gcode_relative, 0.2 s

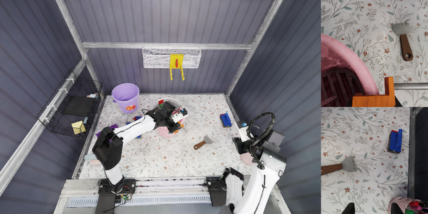R 164 -342 254, 72 -5 -69, 17 -95 25, 41. L 296 -53 180, 25 -63 -74, -92 -38 1, 37. Camera -141 71 878, 64 -2 -76, -2 -100 1

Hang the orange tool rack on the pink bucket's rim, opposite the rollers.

T1 G91 G1 X0.0 Y0.0 Z0.0 A0.0 B0.0 C0.0 S40.7
T2 G91 G1 X0.9 Y0.3 Z0.0 A0.0 B0.0 C0.0 S0.0
